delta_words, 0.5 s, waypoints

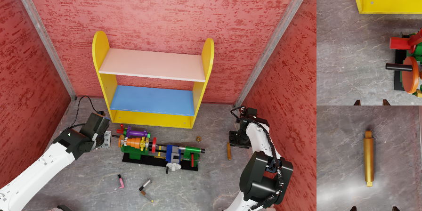R 421 760 409, 14 98 14, 97 -11 -22, 36. L -227 660 382, -3 81 58, 100 4 -1, 22. Camera 882, 2 75 66, 100 -3 0

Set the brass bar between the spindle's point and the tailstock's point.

R left 1 down 14 near 4 tipnear 3 ccw 1 tipleft 4 close 1 L right 0 tipaway 0
